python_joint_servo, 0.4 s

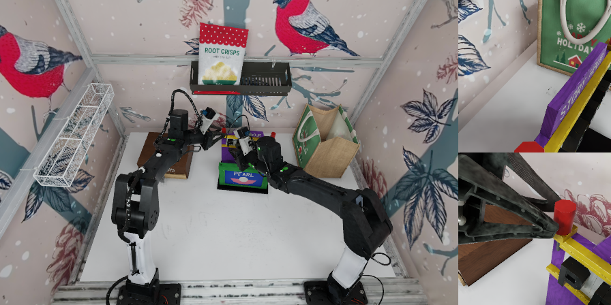R joints 36 102 74 9 -4 -2, 441 23 240, 72 61 -33, 65 -76 0, 29. L joints -12 113 91 -3 47 19, 513 75 253, 46 -84 -30, -88 -48 0, 29. Camera -128 72 919, 63 -3 -78, -2 -100 2
right.servo_j([0.628, 1.776, 1.288, 0.161, -0.069, -0.042])
right.gripper.move(0.029)
left.servo_j([-0.218, 1.979, 1.594, -0.051, 0.816, 0.331])
left.gripper.move(0.029)

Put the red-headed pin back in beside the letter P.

right.gripper.move(0.030)
left.servo_j([-0.218, 1.983, 1.598, -0.049, 0.799, 0.335])
left.gripper.move(0.030)
